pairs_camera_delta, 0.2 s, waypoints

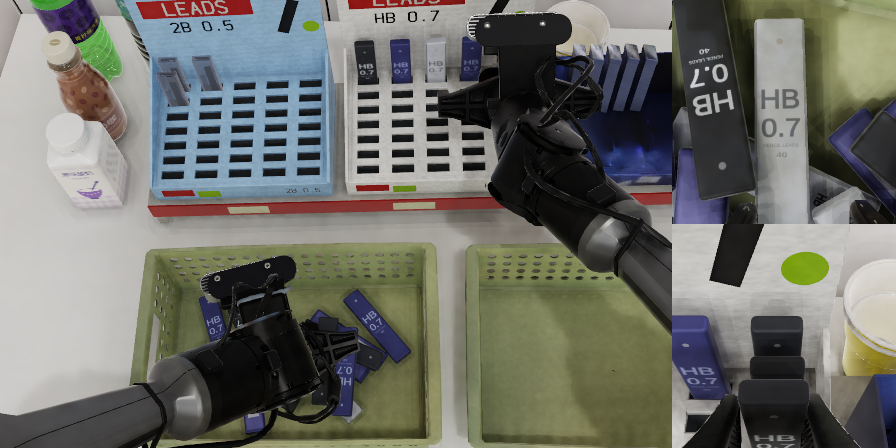R 170 -145 875, 8 -47 88, 99 -2 -10, 19. L -51 134 887, -1 15 99, 97 -25 5, 30. Camera 879, -10 -45 -89

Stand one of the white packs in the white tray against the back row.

R: position x=+0 y=+1 z=+3 rotation rx=+0.1 ry=+0.2 rz=+0.2 grip=-12 | L: position x=-4 y=+3 z=+3 rotation rx=-0.1 ry=-0.7 rz=+0.9 grip=-1
